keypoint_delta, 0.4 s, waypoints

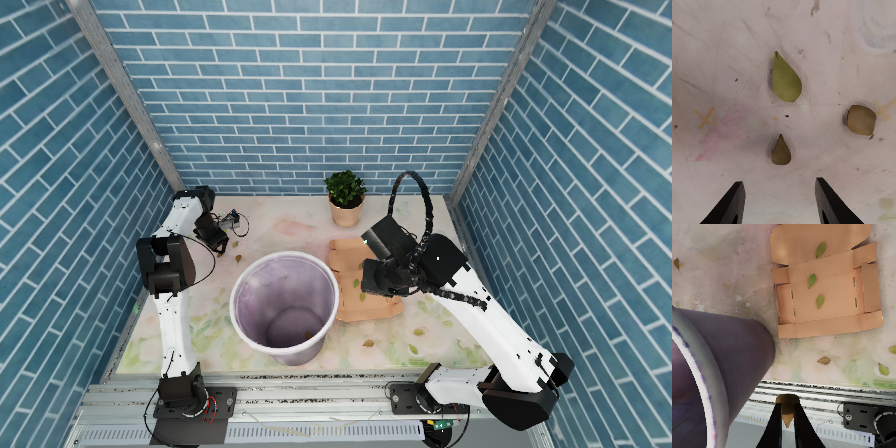R 90 600 318, -26 91 31, 96 28 -2, 8. L -409 838 585, -1 100 0, 79 1 -62, 47. Camera 883, 1 77 64, 100 -2 0

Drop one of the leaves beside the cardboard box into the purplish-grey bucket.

R460459501485495494468490507 L500500500504500497496499503
